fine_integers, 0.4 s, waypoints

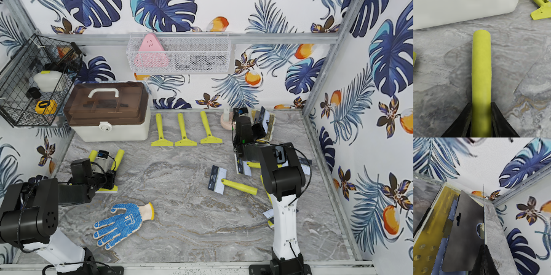R 571 -310 95, 77 -58 -28, -25 -67 70, 1. L 382 324 17, 74 -14 -66, -19 -98 -1, 23. Camera -128 -61 883, 62 -1 -78, -1 -100 0
57069,-30994,9453,20157,1654,11328,105,38196,32373,1657,27836,-2783,12605,2282

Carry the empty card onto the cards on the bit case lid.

56766,-31096,9126,20320,1792,11047,4075,37675,32187,942,27864,-2727,12178,6338
